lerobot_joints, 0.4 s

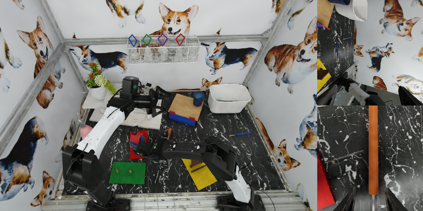R joints 65 124 91 -52 28 82, 247 49 35, 45 -12 -88, -30 -95 -2, 45. L joints -20 93 88 -24 57 -66, 352 21 337, 15 -95 -28, 7 -27 96, 89. Camera -129 67 884, 65 -1 -76, -3 -100 -1
{"right_j1.pos": 65.0, "right_j2.pos": 123.6, "right_j3.pos": 90.9, "right_j4.pos": -52.0, "right_j5.pos": 27.5, "right_j6.pos": 81.8, "right_grip.pos": 49, "left_j1.pos": -20.0, "left_j2.pos": 93.5, "left_j3.pos": 87.8, "left_j4.pos": -24.4, "left_j5.pos": 57.2, "left_j6.pos": -65.8, "left_grip.pos": 98}

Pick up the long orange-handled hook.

{"right_j1.pos": 64.0, "right_j2.pos": 124.9, "right_j3.pos": 88.9, "right_j4.pos": -48.9, "right_j5.pos": 27.7, "right_j6.pos": 81.2, "right_grip.pos": 49, "left_j1.pos": -20.0, "left_j2.pos": 93.5, "left_j3.pos": 87.8, "left_j4.pos": -24.3, "left_j5.pos": 57.2, "left_j6.pos": -65.8, "left_grip.pos": 98}
